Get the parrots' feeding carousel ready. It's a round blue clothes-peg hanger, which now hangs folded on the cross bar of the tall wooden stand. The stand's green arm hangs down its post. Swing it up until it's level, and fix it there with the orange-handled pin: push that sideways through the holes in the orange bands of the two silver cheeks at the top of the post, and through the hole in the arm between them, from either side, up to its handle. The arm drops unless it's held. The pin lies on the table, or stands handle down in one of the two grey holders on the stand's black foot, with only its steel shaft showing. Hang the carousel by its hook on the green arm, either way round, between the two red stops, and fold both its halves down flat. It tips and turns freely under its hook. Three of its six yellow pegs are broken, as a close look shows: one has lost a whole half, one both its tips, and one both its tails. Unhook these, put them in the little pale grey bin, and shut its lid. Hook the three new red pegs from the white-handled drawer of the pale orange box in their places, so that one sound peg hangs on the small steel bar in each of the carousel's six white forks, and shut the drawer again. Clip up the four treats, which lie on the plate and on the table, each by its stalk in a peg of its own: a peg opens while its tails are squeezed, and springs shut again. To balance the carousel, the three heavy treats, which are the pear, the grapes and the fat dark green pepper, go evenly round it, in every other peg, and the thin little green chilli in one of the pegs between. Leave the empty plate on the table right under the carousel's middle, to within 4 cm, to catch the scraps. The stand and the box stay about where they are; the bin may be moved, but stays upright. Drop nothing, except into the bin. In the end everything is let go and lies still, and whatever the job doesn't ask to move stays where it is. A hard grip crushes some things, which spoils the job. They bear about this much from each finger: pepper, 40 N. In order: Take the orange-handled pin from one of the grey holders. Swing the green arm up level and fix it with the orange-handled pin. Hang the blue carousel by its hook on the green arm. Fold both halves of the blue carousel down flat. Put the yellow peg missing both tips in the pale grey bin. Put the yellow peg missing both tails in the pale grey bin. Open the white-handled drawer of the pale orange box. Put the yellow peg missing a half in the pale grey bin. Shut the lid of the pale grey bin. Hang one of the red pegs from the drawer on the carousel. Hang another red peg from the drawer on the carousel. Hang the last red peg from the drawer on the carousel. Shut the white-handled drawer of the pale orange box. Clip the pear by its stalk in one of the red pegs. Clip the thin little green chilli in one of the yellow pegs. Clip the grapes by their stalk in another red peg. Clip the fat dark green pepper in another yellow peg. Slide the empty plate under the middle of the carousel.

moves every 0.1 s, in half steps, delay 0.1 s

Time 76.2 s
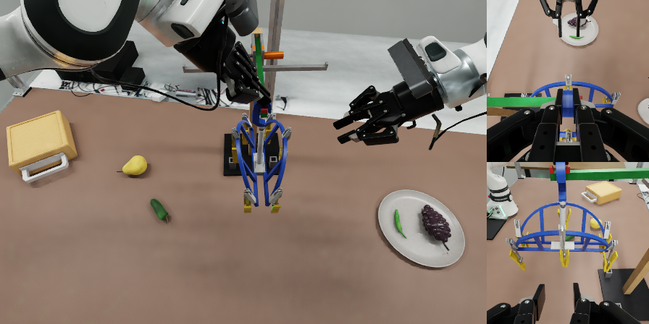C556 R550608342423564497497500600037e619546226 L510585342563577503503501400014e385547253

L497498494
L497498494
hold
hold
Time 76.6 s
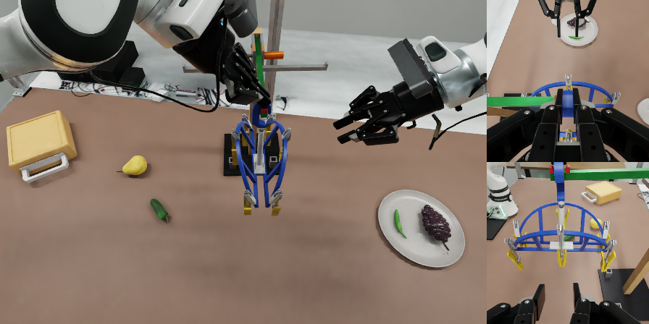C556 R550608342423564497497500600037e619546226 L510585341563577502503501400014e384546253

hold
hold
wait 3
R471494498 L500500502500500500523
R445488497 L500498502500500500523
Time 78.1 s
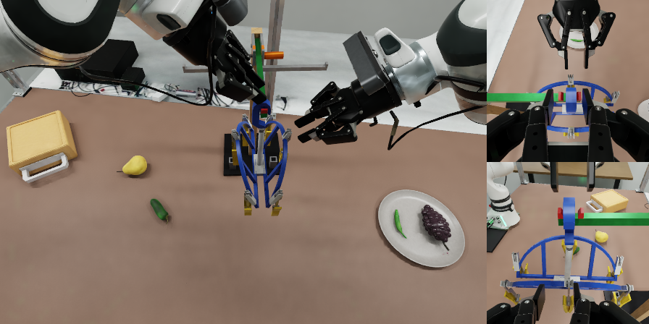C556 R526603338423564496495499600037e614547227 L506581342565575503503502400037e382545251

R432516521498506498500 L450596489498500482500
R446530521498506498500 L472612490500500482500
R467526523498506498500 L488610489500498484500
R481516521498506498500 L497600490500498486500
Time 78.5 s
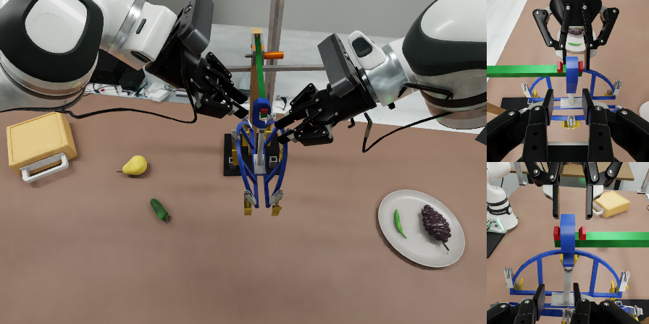C556 R517605338423564496495500600037e612548229 L500592341573568501502500400037e376543247

R489504520500506498500 L507578491501500492500
R491496519500506498500 L515560492
R490496517 L516536496
R490496517 L516520500
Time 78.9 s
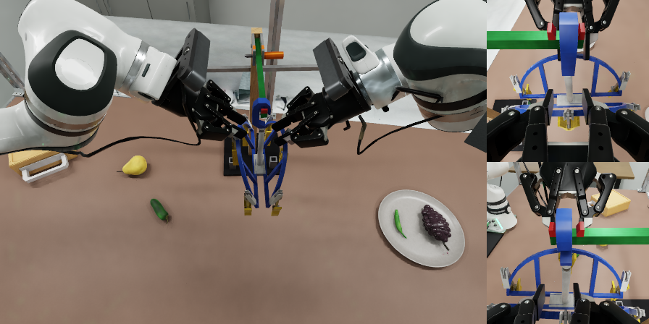C556 R516606339423564496495500600037e611549230 L500604340576564501502500400037e376543247

R490498514 L513512504
R491500511 L511510505
R497502506 L511510505
R501502504 L511510505
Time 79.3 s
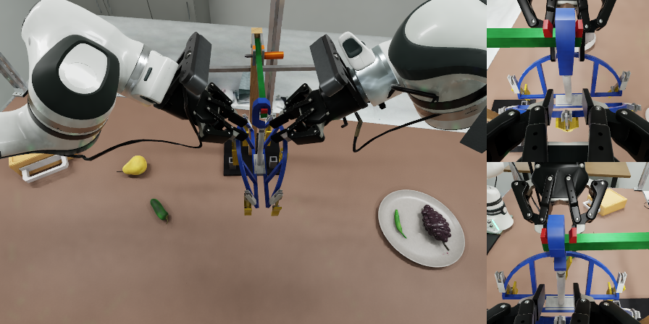C556 R515606340424565498497500600037e611549231 L500605340576564501502500400037e376543247

L511510505
L509508505
R502498498 L507504505
R501498496 L503498506
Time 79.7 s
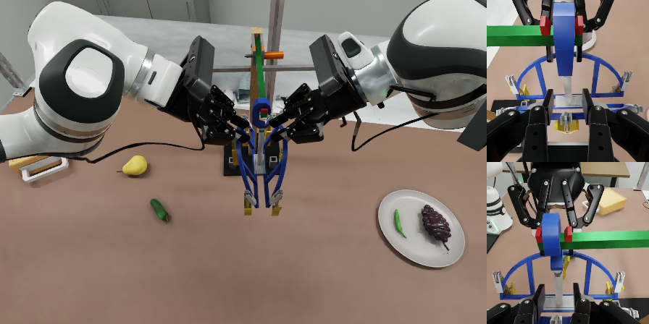C556 R515606341424565498498501600037e611549232 L501606340576565502502500400037e377543248

R501500496 L501494506
R501500496 L501494504
R501500496 L500496502
R501500496
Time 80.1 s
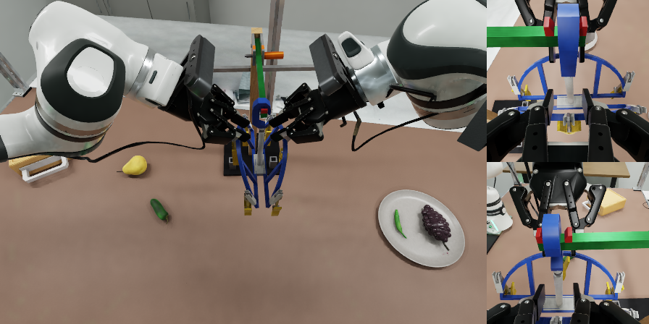C556 R515606341424565498497500600037e611549232 L501606341576565502502500400037e377543248

R502500498
hold
R504512497 L502512498
R506522497 L503522495
R510532497 L501532496
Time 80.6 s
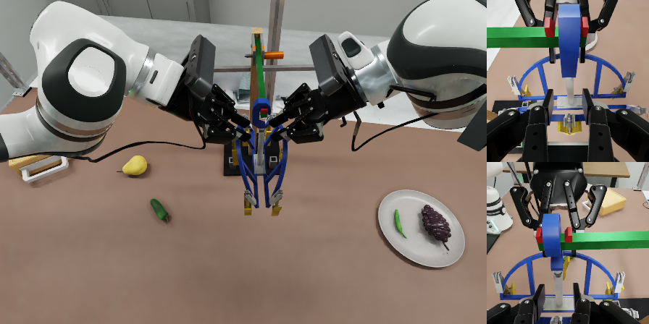C556 R515606341424565498497501600037e611549232 L502606341576564502502500400037e378543248

R514538498 L497538496
R522538499 L483536496
R530532500 L469532496
R534530501505498503500 L457528496
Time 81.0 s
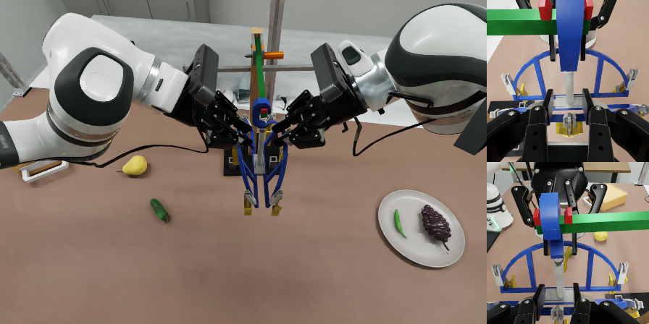C556 R517610340424565497498502600037e612549232 L503611341577564501501499400037e379544250

R540530501505498503500 L447532493
R542534496 L440538490
R542536494 L436542487
R537538491503498506500 L435544485
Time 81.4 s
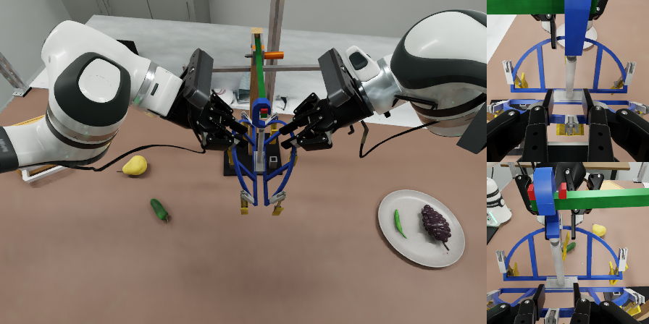C556 R522614342425566498498502600037e613549232 L500613342577563501501500400037e379544250

R537536491503498506500 L435544485
R535538489503498506500 L439544484
R533538489 L441544484
R531540490 L445546483
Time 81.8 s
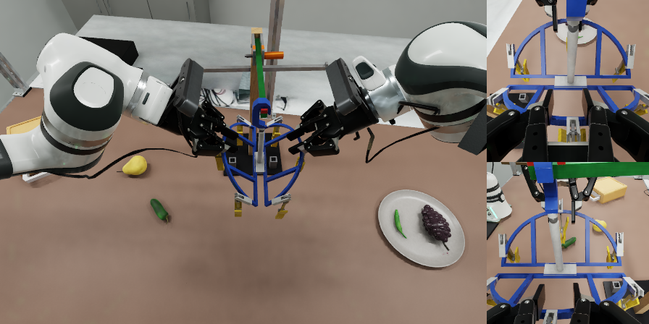C556 R526619342425566497497502600037e614549233 L495619342577563501501500400037e377544249

R527542492 L449546483
R525544493505500505500 L451548484
R522546495505500505500 L453550484
R520548495505500505500 L457550484
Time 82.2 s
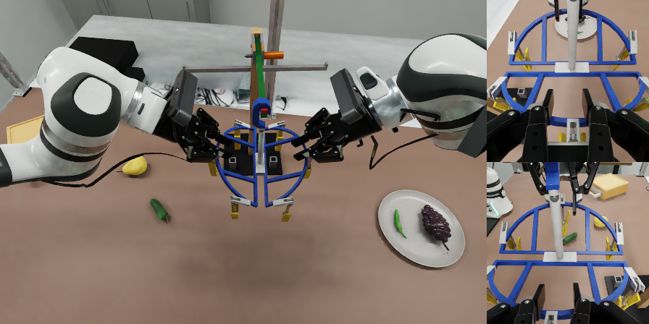C556 R530624341425566497497502600037e614549233 L491624342577563501501500400037e377543249

R516548498 L462552485
R514546500 L466550486
R510546503 L468550490
R508546503 L473550492
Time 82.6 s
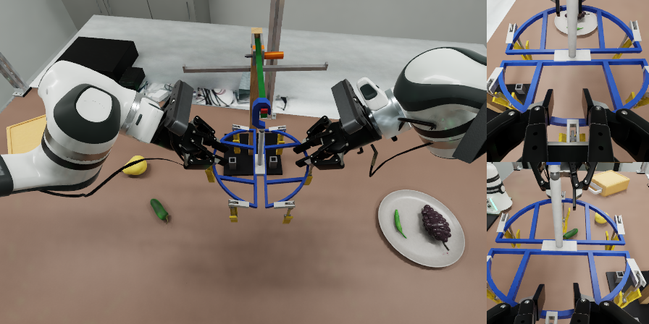C556 R531630340425566497497502600037e615550233 L489629341578563501501500400037e377543249

R508546503 L475550493
R506536503 L477542493
R506526503 L479532493
R505518503 L479524493
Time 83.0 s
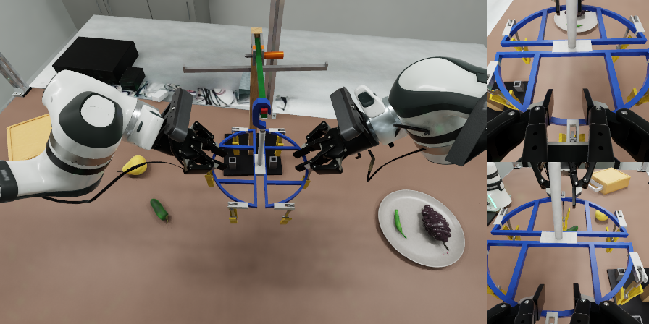C556 R532634340425566497497502600037e615550234 L488633340578563501501500400037e377544250

R506516503 L479520493
R506502503 L479504493
R506488503 L479490493
R508474501 L479474493
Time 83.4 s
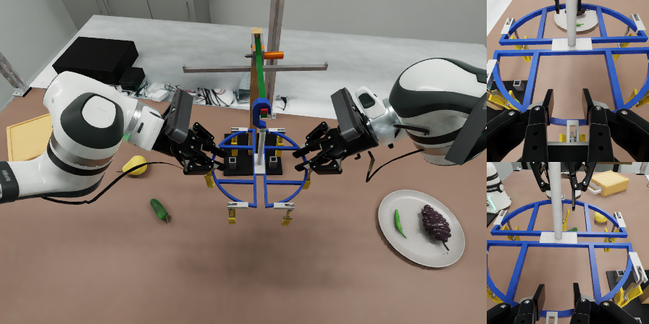C556 R531634341423564497497501600037e615550234 L488634340577563501501500400037e377544250

R508458501 L477460493
R518446500 L468450490
R526436496 L460444487
R521444493 L464454485
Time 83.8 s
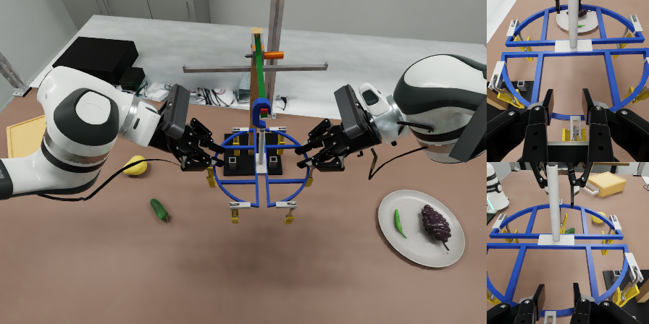C556 R533632342423564499498500600037e615550234 L487630342577563502502501400037e376543249

R515456490 L469470480495500505500
R507470489 L475486477495500505500
R500478488 L479496477495500505500
R498482488 L481498476495500505500
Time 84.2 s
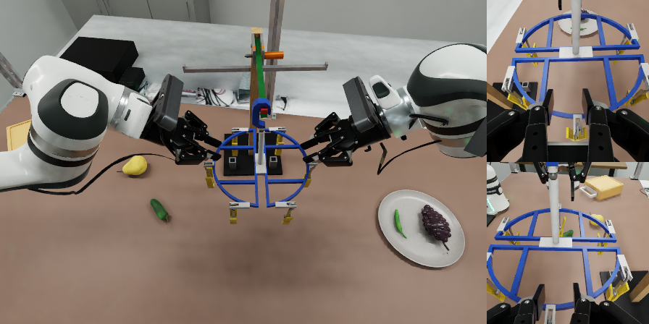C556 R535628342423564499498499600037e616549232 L485626342578563503503502400037e374542247

R498482488 L483496478495500505500
R501482490 L483494480
R501486494 L488492485
R503492495 L493494491
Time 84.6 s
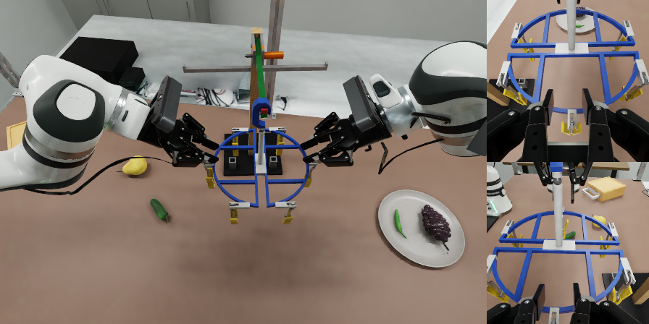C556 R535626341423563498497499600037e616549231 L483626340577564502503500400037e373542246

L497498496
hold
R500506500 L505504503
R498504500 L505504503
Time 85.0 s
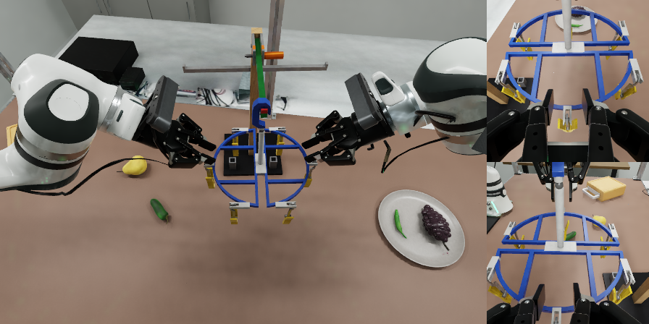C556 R536625341423564498497500600037e616548231 L482625339576564502503499400037e372542244

R498504500 L505504505
R498504500 L503504506
R498504502 L503504506
R498504502 L503504506
R498504502 L505504505
R498504502 L505504505
R500504502 L505502505
R500504502 L505500505
R500504502 L505498505
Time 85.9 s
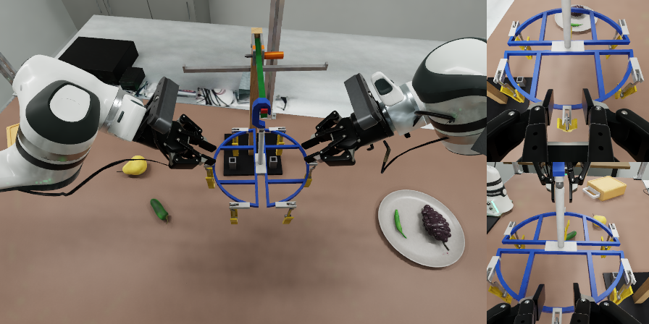C556 R535625341423564498497500600037e616548231 L482626339576565501503499400037e372542245

L505496505
L505496505
L503498504
hold
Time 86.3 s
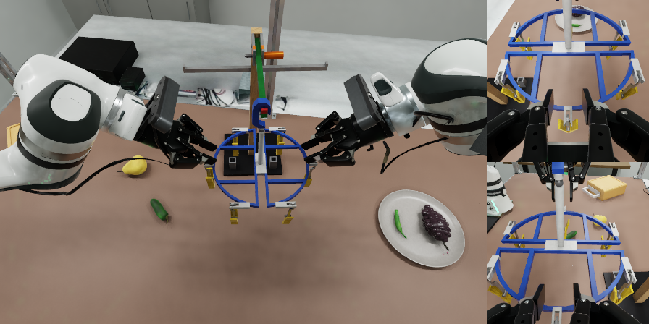C556 R535626341423564498497500600037e616548231 L483626339576565502503499400037e372542245

hold
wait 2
R539498503 L464500499
R577498504 L429500500
R613498501 L395512486501500496500
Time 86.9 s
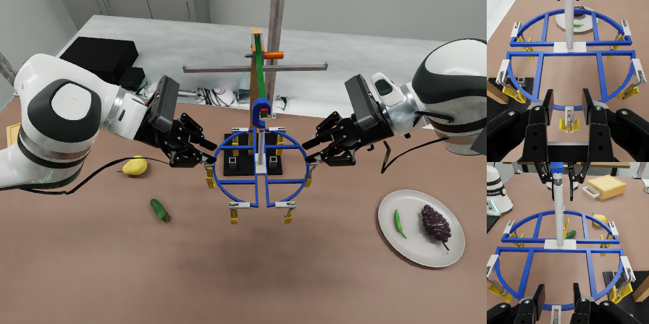C556 R537626341423564498498500600037e616548231 L482626340576565502503499400037e372542245

R634494494 L372524465501504494500
R632510488502498500500 L379544430502504486500
R618526480502496498500 L398558403501504476500
R571570474503496494500 L441574381502504471500
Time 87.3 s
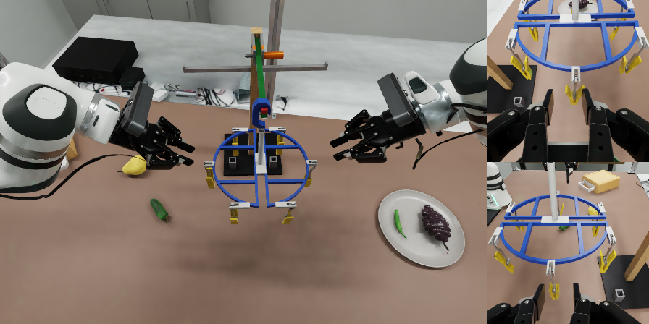C556 R556628344424565499499501600037e620548231 L467632340577563502503500400037e368541242

R530608472503496492500 L472584371502504469500
R500638472503498490500 L513580375502504471500
R489658479504498487500 L542572381500502474500
R462632487503498490500 L569562396501502478500
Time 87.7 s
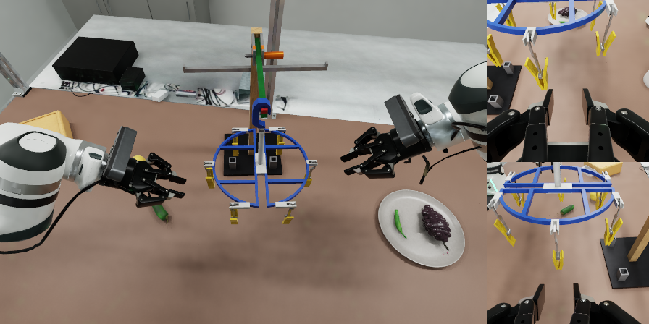C556 R563643341427568498500502600037e621549233 L464646325585552501502499400037e365540240

R440598492503498494500 L585558410501502480500
R447550499 L590550437502502486500
R466516501 L588542462503500490500
R486496504 L561526486503500494500
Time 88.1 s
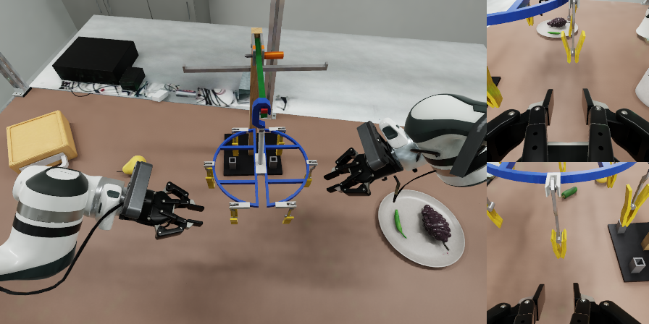C556 R556659339430572497499503600037e618552238 L476654312590544500501499400037e370541242

R499490506505502503500 L534512501
R501490506 L513504508
R499488506 L503498508
R499488504 L499496504
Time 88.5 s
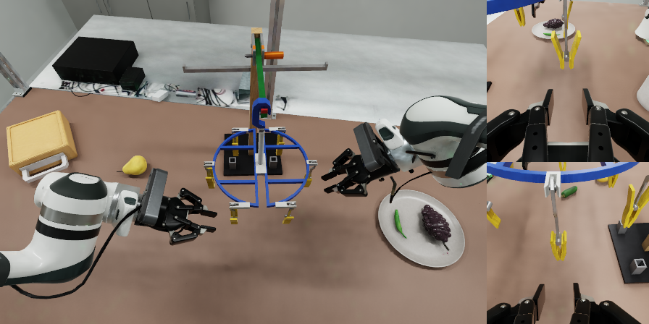C556 R555659339431572498499502600037e618552238 L482656311590543499499499400037e375542246

R496490503 L498496500
R496492501 L496498499
R498494498 L495500497
R497496496 L495500495
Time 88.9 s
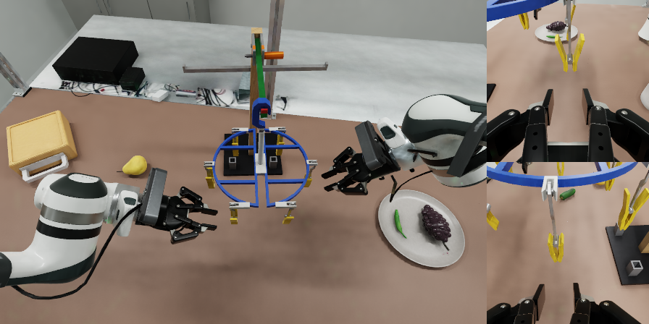C556 R555658340430571499499501600037e618552238 L483656311591542501501500400037e375542246

R499498496 L495500495
R499500494 L495500495
R501502494 L495500497
R501504496 L497498496
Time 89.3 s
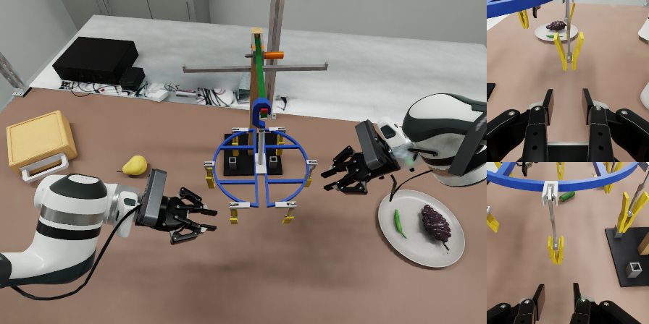C556 R555658340429571499499500600037e618552238 L482656311591542501501500400037e375542246

R503504495 L498496498
R502502498 L500494498
L500494498
L500494498
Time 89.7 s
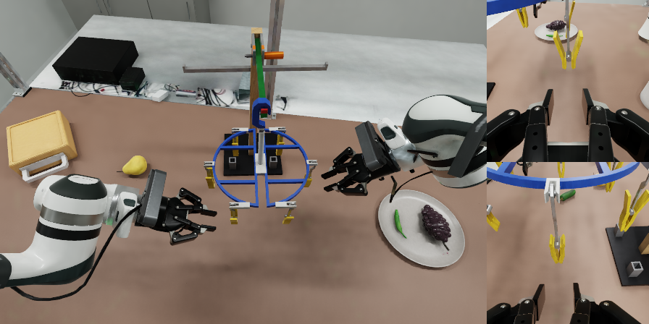C556 R555658340429571499499501600037e618552238 L482657311590543501501500400037e375542246

L500494498
L498496498
hold
hold
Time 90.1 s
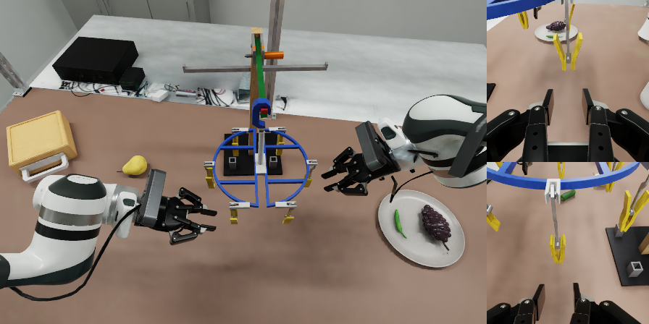C556 R555658340429571499499500600037e618552238 L482656311591542501501500400037e375542246

hold
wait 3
L521500503
L539500505
L559500504
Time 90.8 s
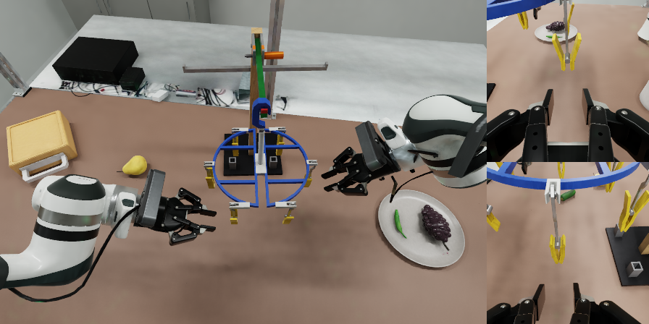C556 R555658340429571499499500600037e618552238 L482656310591542501501500400037e375542245

L572504506
L580512509
L583520513
L567526517
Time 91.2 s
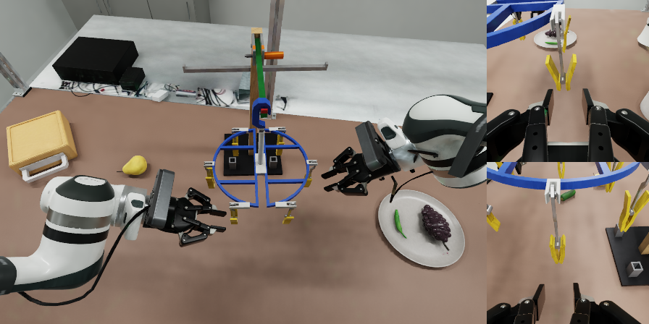C556 R555658340429571499499500600037e618552238 L490653309591541501501501400037e376543245

L549528518497498505500
L533526518497498505500
L522522515
L520518513
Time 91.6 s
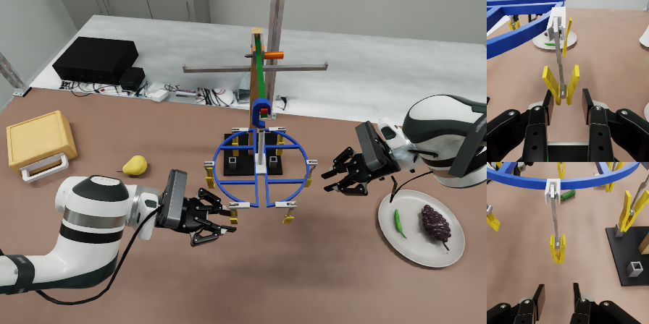C556 R555658340429571499499500600037e618552238 L495654310591541501500501400037e380544248

L520518513
L520518511
L519516509
L515516508
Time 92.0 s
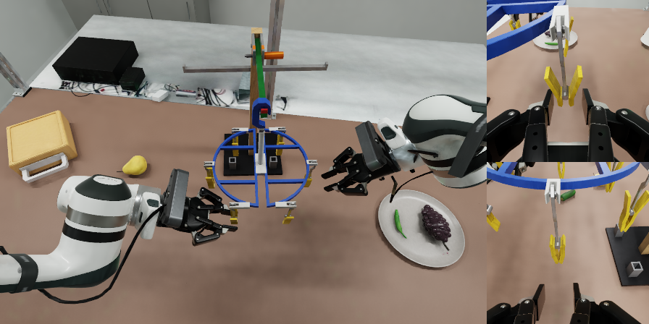C556 R555658340429571499499500600037e618552238 L495654310591541501501501400037e381544248

L513514508
L511510509498500502463
L509508507498500502463
L505504503498500500465
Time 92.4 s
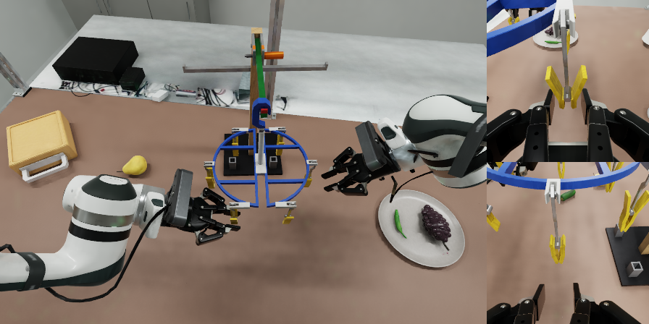C556 R555658340429571499499500600037e618552238 L497656311591542501501500400027e382545249

L500500502500500500481
L496498501500500500481
L496496499500500500481
L496496499
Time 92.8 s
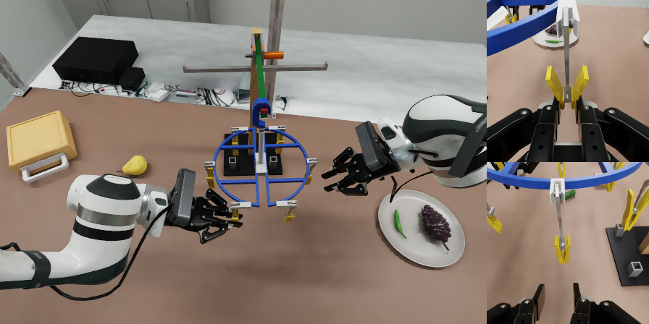C556 R555658340429571499499500600037e618552238 L498656311590543501501500400018e383545250

L496496499
L496496499
L496496499
L497496496
L497496496
L497496496
L497496496
L495488493
L494480489
L492472485
L490466483
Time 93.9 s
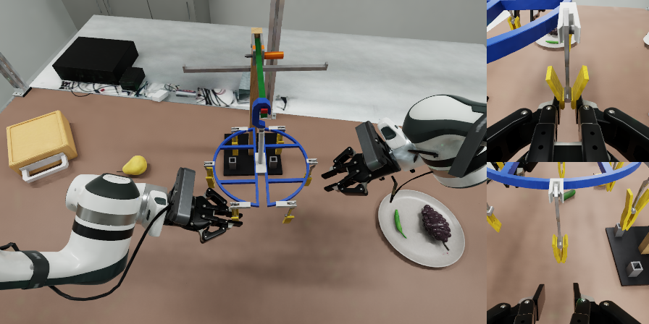C556 R555658340429571499499500600037e618552238 L498655311591542501502500400018e382545249

L488464484
L488462485
L488474487
L490486489
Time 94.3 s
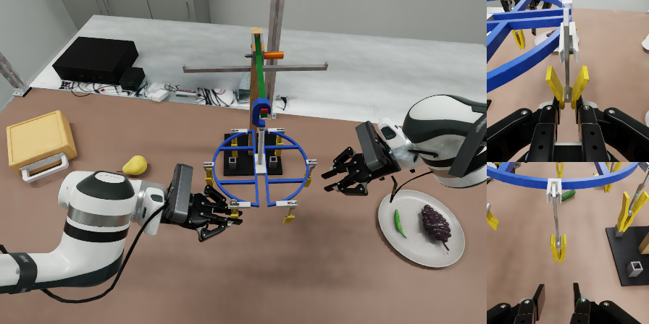C556 R555658340429571499499500600037e618552238 L498650311591542502502500400018e380544247

L490496489
L493500491
L493502491
L495502493
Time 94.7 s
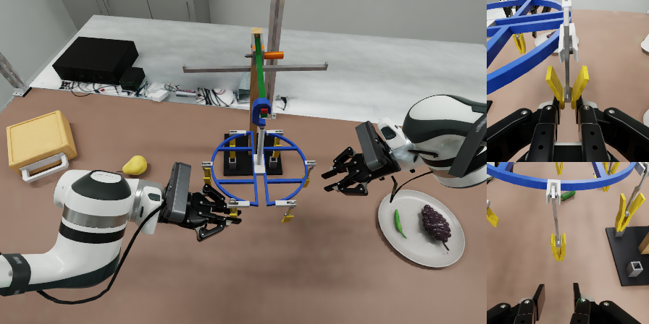C556 R555658340429571499499500600037e618552238 L497648310591542502502500400018e379543246

L483500492
L473498494
L465498497
L460496499
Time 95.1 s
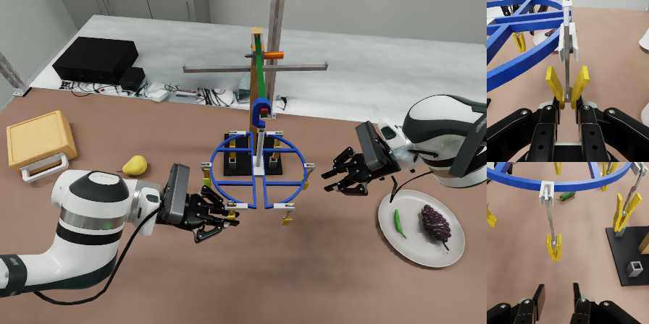C556 R555658340429571499499500600037e618552238 L495649309590543501501500400018e378543245

L458494500
L457494498
L459492495
L461492495
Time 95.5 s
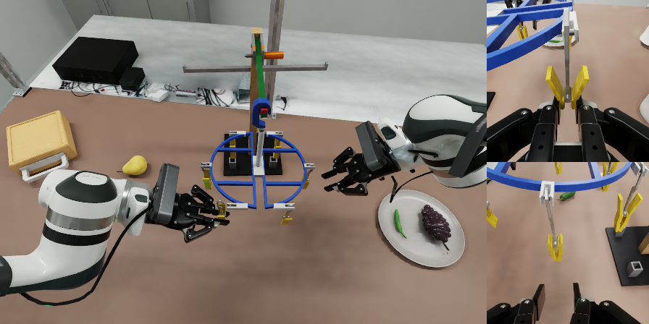C556 R555658340429571499499500600037e618552238 L489649310590545502502500400018e375542243

L473492496
L483492496
L493492495
L499492496
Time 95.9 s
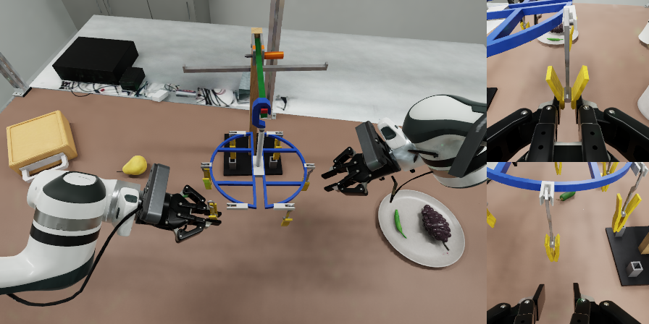C556 R555658340429571499499500600037e618552238 L485649310590544502502500400018e372541241

L500494498
L502494498
L500496500
hold
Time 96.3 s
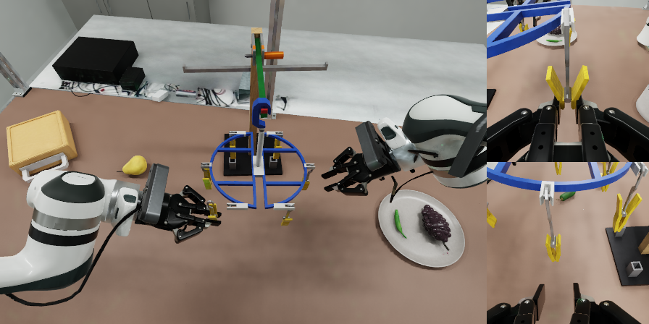C556 R555658340429571499499500600037e618552238 L485649309590543501502500400018e372541241

hold
hold
hold
hold
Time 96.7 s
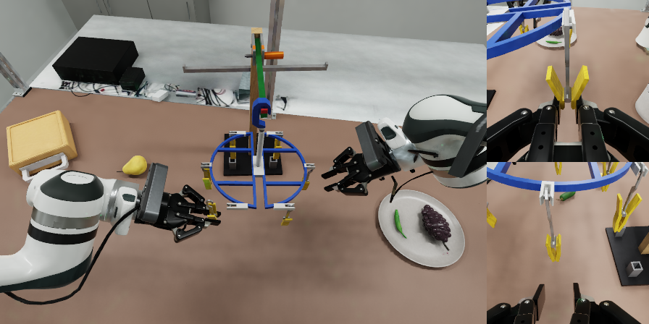C556 R555658340429571499499500600037e618552238 L485648309591543501501499400018e372541241

R485504496 L494504469502512500490
R469506492500498500500 L487506437502524500490
R455510492 L505510402500536500490
R447510493 L525510384500542500490
R445510497 L545510371500546500490
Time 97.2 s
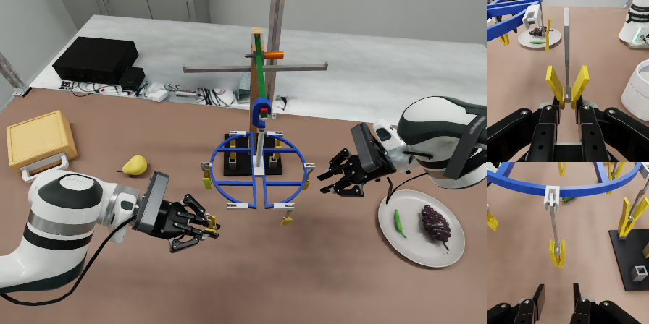C556 R551659338429571498497501600037e617552238 L485650300590542489488500401018e371541241

R443506500 L560514365500548500490
R444502504 L566518364500550502490
R444500506 L571524367500550502490
R457498510 L576528375498550502490
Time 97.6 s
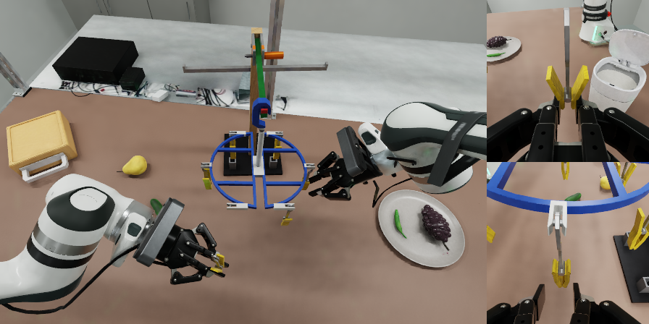C556 R544660337430571497497500600037e615553238 L491650278584542466462501408018e373541240

R471498512 L583530380498550502490
R484498514 L585532381498550502490
R490498514 L589532381498550502490
R490496514 L588538387498546502490
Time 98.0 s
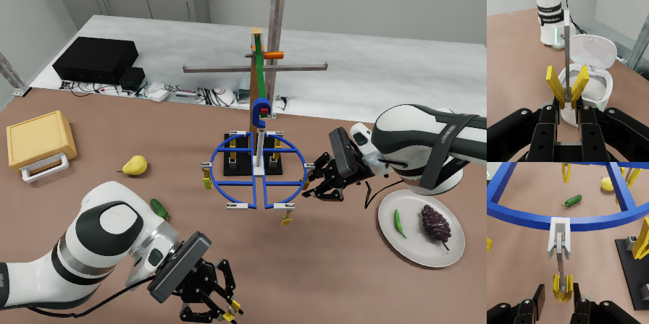C556 R540660336430571497497500600037e614553239 L498652257571543444438501421018e380543242

R490496514 L588544391498542500490
R490496514 L581558414496528501490
R490496514 L574570433496518501490
R489498512 L566580453498510500490
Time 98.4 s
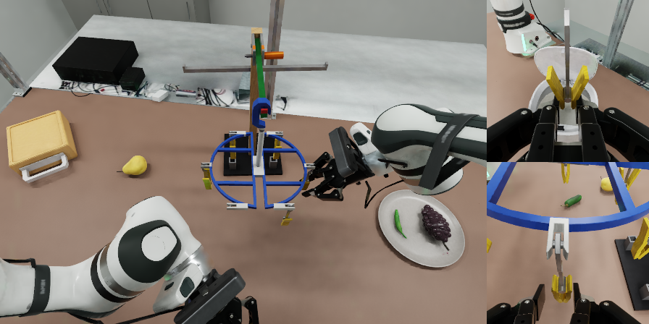C556 R540660337430571498497500600037e614553239 L507657240558543431424500435018e390547246

R491498509 L564586465
R495500507500500500463 L554568481
R499500504500500500463 L547544492
R503498504500500500464 L540524501501494494490
